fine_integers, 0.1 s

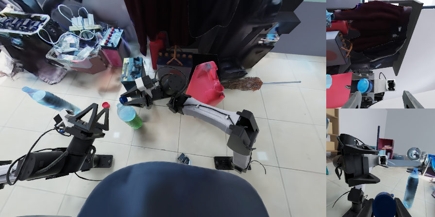R 231 141 369, -35 91 21, 93 33 14, 29. L 181 209 397, 91 -36 18, -19 2 98, 57. Camera 51 -4 725, 38 1 -92, 1 -100 -1
23143,14099,36920,-7316,-12544,-11226,2942,18074,20893,39704,12367,7867,10318,5739

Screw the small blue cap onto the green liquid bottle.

23430,15550,39876,-6609,-11140,-12232,2370,18069,20917,39716,12346,7873,10309,5682
